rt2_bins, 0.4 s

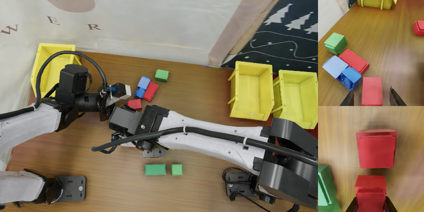R 129 1 46, -1 -1 -100, 100 1 -1, 32. L 253 78 57, 13 -85 -51, -99 -15 0, 43. Camera 49 -2 728, 27 -2 -96, -2 -100 1

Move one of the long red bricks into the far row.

0 128 128 124 128 128 128 255 128 128 124 128 128 128 132
